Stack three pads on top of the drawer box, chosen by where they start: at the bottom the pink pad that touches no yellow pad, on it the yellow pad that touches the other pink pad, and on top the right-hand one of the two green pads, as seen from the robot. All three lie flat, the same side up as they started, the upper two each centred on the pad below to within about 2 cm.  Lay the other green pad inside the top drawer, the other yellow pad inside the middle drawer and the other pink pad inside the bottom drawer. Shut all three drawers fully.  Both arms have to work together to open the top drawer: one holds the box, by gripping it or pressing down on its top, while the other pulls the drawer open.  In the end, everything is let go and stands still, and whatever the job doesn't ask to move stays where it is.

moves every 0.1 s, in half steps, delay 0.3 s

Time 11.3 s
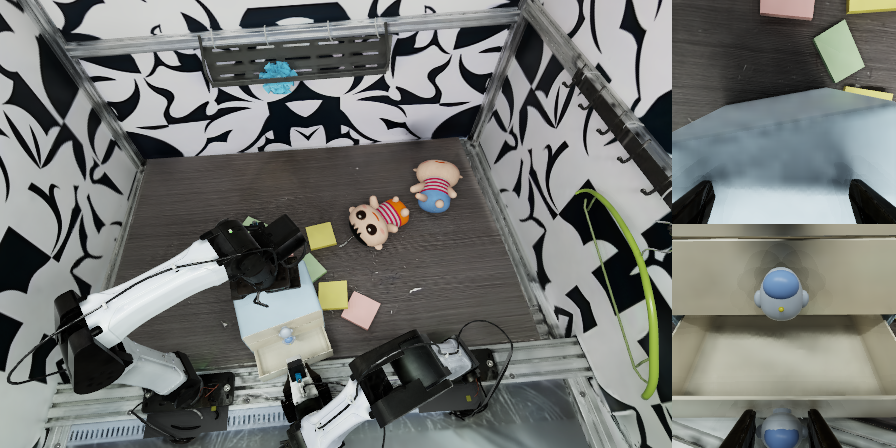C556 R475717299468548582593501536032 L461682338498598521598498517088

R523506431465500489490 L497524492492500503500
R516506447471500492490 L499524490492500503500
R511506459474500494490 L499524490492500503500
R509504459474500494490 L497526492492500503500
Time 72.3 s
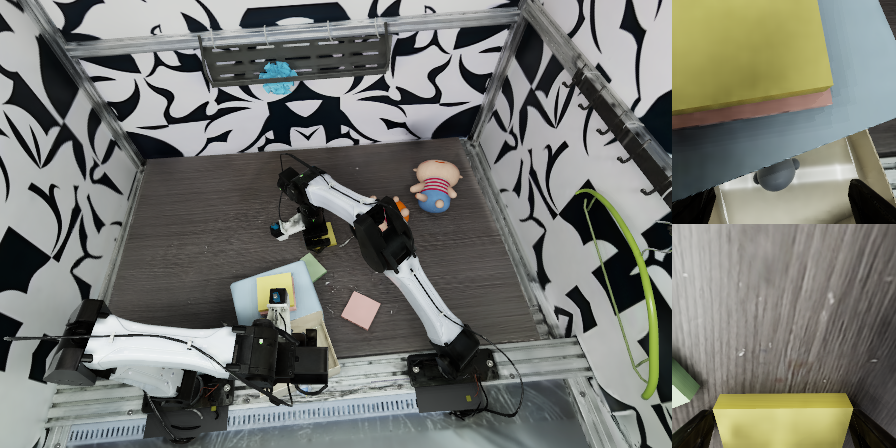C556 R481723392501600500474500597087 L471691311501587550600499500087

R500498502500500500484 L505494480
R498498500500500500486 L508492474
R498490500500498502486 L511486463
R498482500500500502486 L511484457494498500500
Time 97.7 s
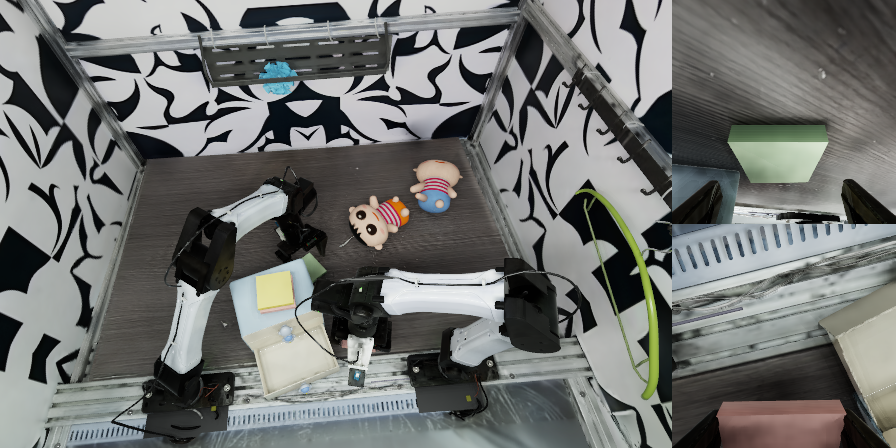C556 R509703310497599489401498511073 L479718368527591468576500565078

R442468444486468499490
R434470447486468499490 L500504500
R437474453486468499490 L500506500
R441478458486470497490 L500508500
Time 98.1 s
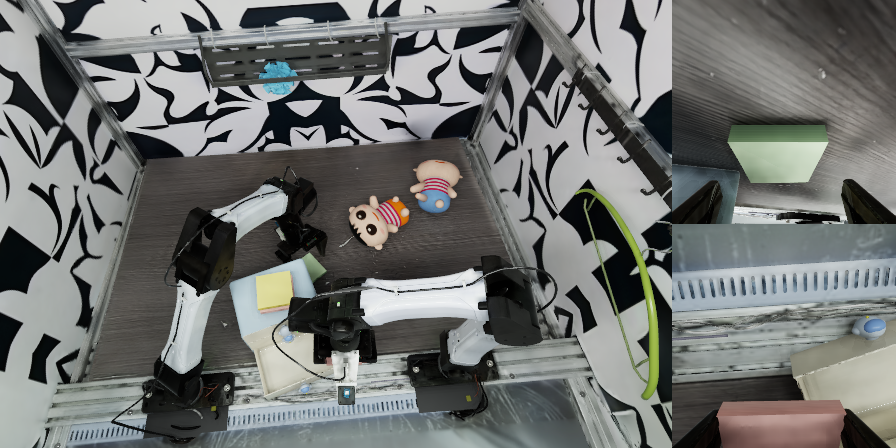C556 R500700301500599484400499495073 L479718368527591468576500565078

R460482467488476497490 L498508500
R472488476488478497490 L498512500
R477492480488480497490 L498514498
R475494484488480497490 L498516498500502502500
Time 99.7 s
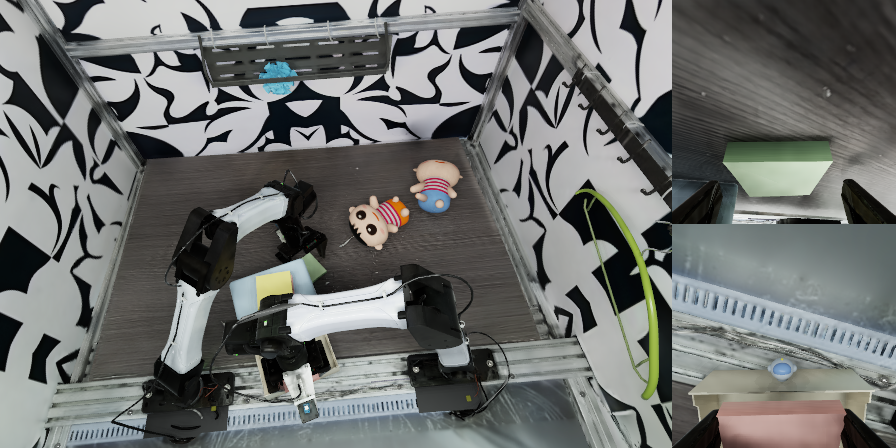C556 R479700292509597477407500464073 L479721368528591469576499565078

R503490492494498500490 L498512498
R504494494 L498510498
R502496498 L498510498
L498510498
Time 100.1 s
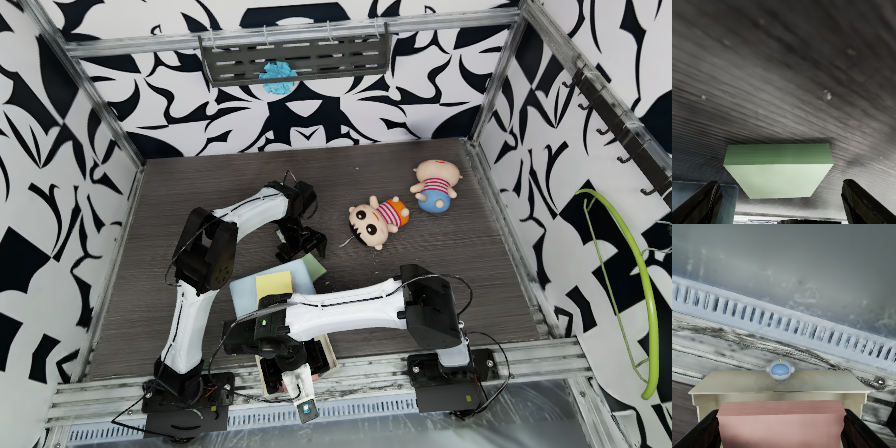C556 R479699291509597476407500463073 L479721368527591469576499565078

L498510498
L498508498
L500506498
hold
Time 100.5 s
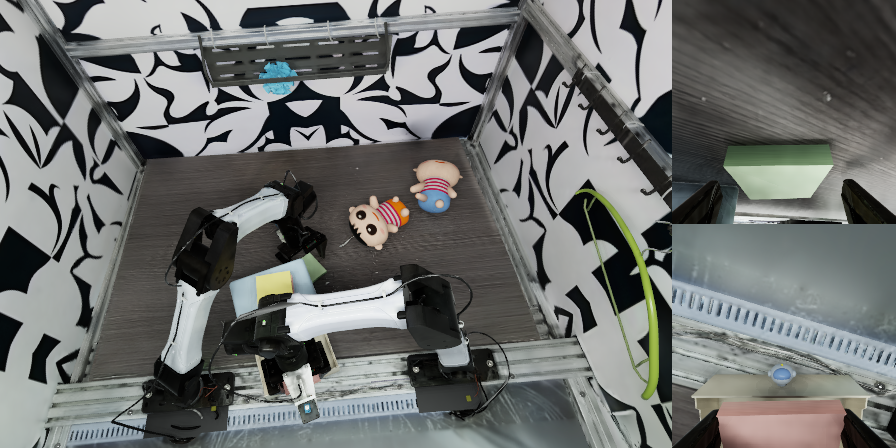C556 R480699290510596475407500463073 L479721368527591469576499565078

hold
hold
hold
R498506504
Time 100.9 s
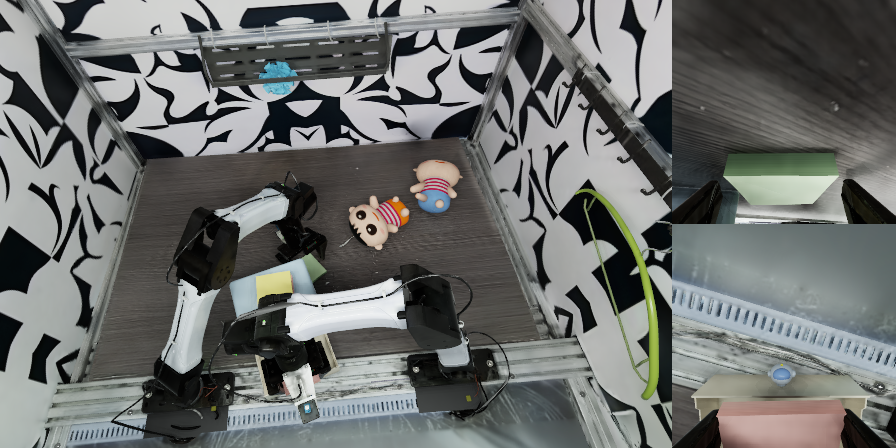C556 R480699290510596474407500463073 L479722368527591469576500565078

R498516506
R495530516
R492546522
R492554531504500500490
R489558537506500500490
R487554537518500503490
R487550539528500508490
R489550537533500510490
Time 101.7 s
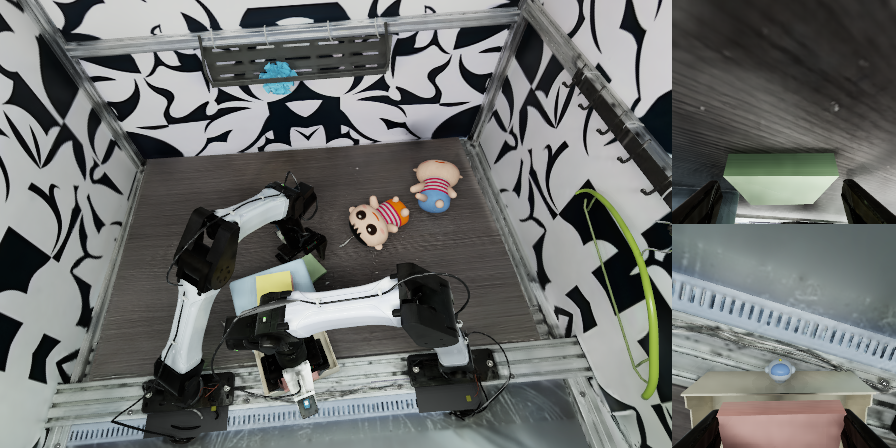C556 R478702293509596474407499463073 L479722368527591469576500565078

R489552535537500513490
R488552531535502513490
R484548529533502514490
R482546529525502514490
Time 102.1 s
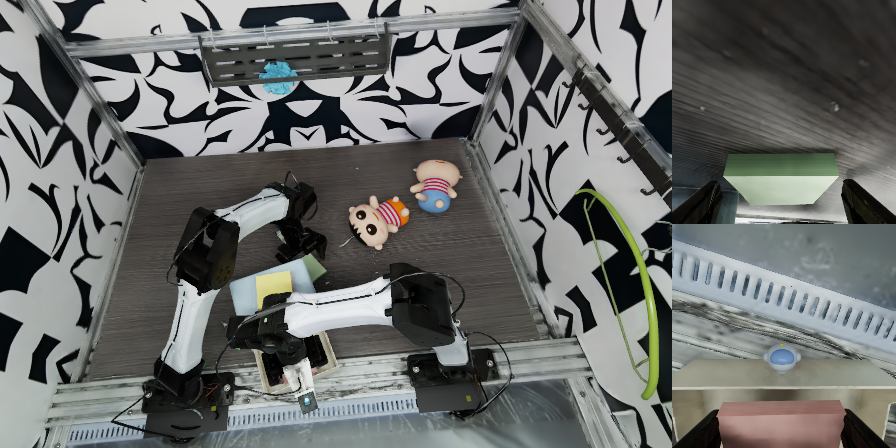C556 R477709297507598483407500463073 L479722368527591469576500565078

R482546529519504511490
R486540523515504509490
R489536519512504505490
R495530516510502503490
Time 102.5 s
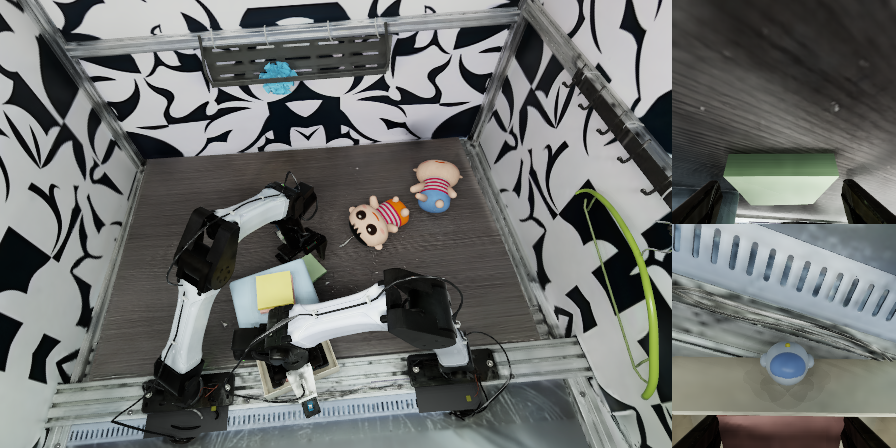C556 R476716300503600495408501462073 L479722368527591469576500565078

R499526514508502501490
R503520510506502498490
R505520510506502498490
R505518510506502498515
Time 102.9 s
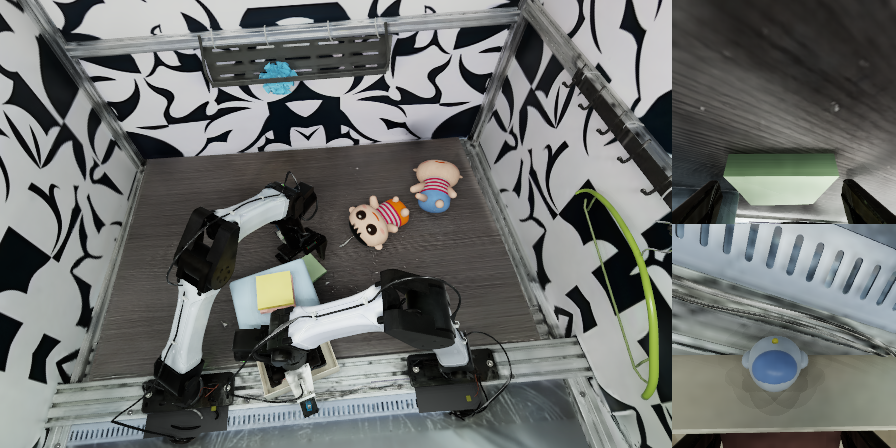C556 R474718301499600497407498462073 L479722368527591469576500565078

R505520510506502498515
R505516508506502496512
R504512506
R502506504
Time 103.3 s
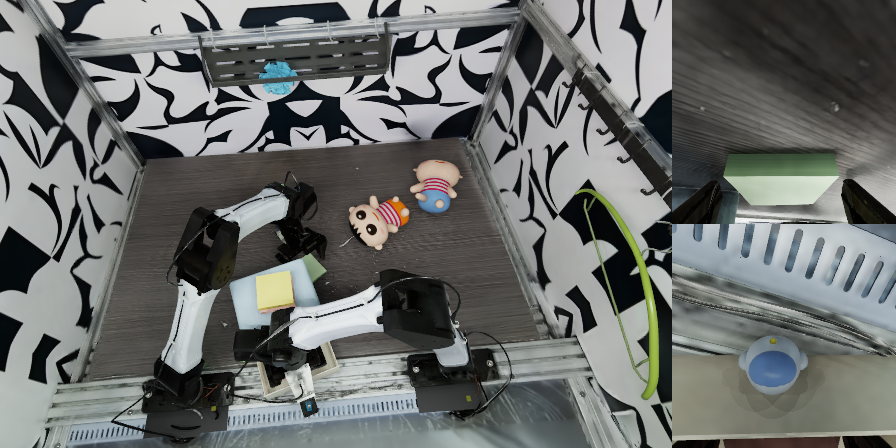C556 R474719301499600498407498462081 L479722368527591469576500565078

R502502502
R502488498
R504478494
R507450490504500502500 L500500500500502500460
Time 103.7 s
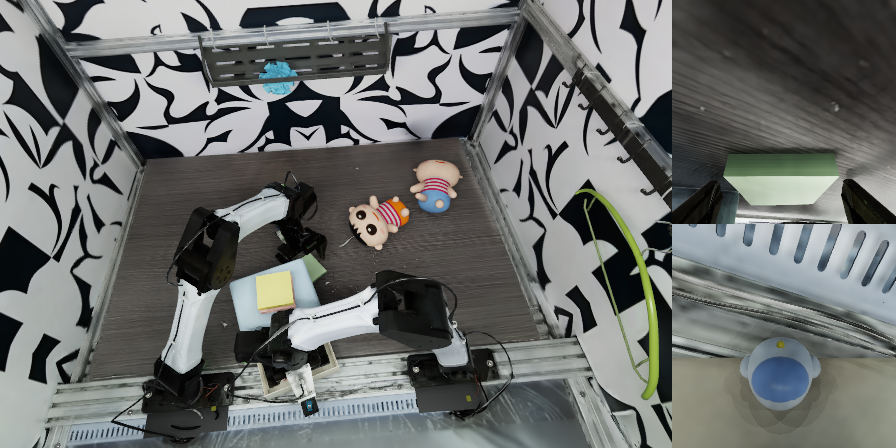C556 R475721303500600501407500463087 L479722368527591469576500565078

R509422485508500505500 L500500500500502500460
R508400472521500512500 L500500502500500500475
R506388466531500518500 L500500502500500500486
R513406465541502521500 L500492500500500500486
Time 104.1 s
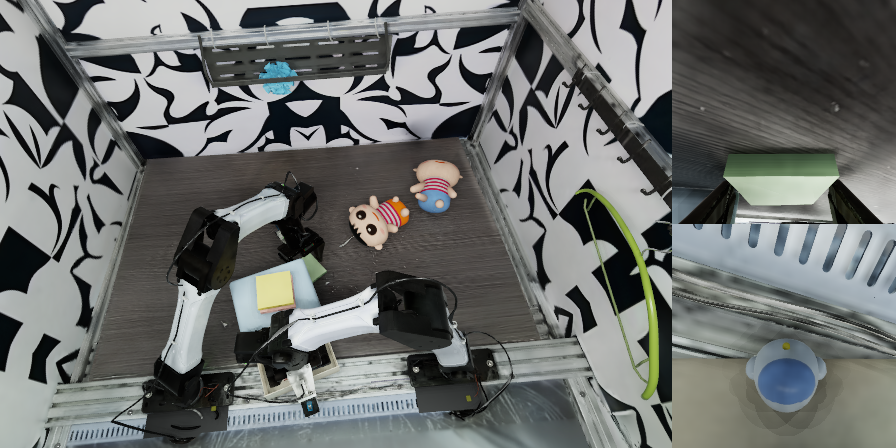C556 R476720302502600502407502464087 L479722368526591468576500565055

R516430469545504521500 L500484500500502498486
R518460475549506522500 L500460500
R520482475551508522500 L500436500
R519504485545510519500 L504412500502496496490
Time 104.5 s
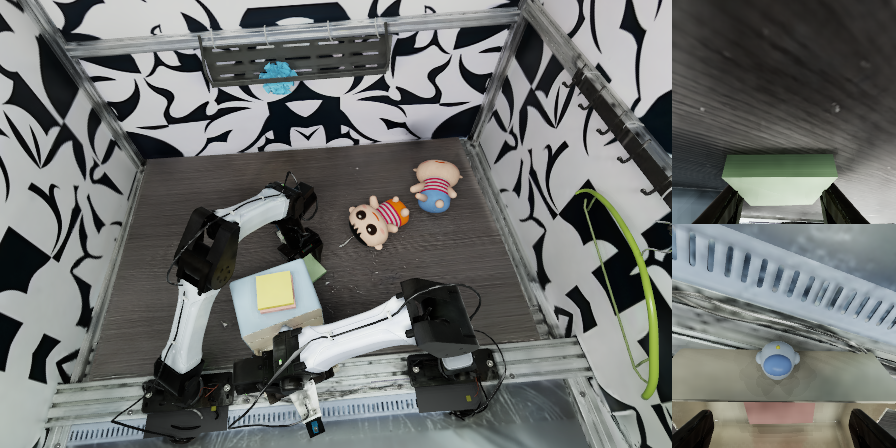C556 R477708295493599516408500461087 L479722368526591468576500565049

R509516493537510521500 L504396500504490494490
R500522500529510518500 L504396496504488494490
R491528509523508516500 L506380498507482490490
R487526515517506513500 L510372501509478487490
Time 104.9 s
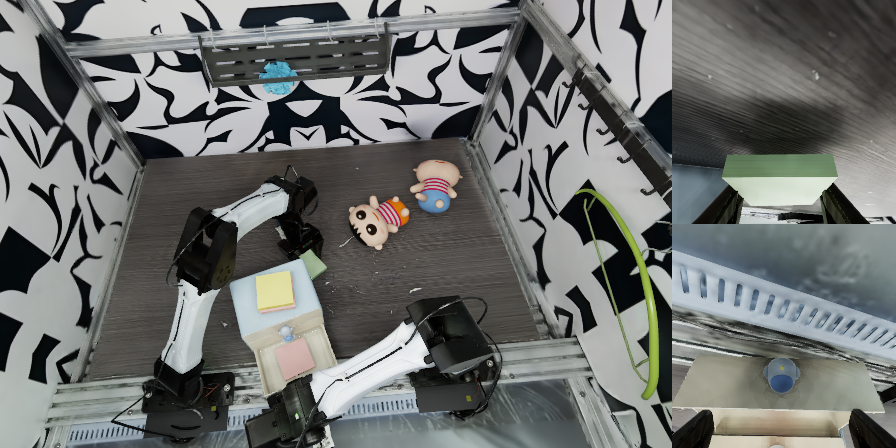C556 R481707287486592537409502460087 L479717369526591468577501564049

R485526515513502511500 L512368499509474487490
R482514521509500509500 L508368495507474484490
R478506527507500509500 L505368488507474484490
R478496530506498506500 L503372484507474486490
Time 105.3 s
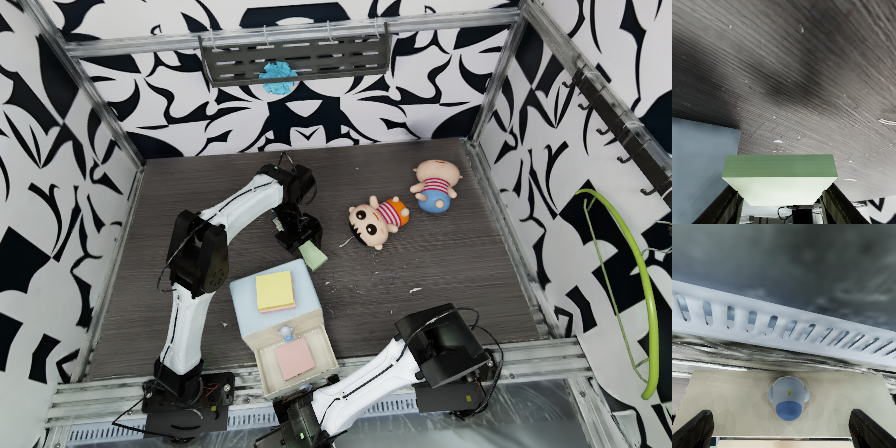C556 R482713289483587547407502464087 L480705369530591472572497569049

R475494542508498507500 L494378470505474488490
R474492552510498505500 L489382459505476488490
R474490554510496505500 L484390449503478490490
R472484562514496505500 L475408434501480492490
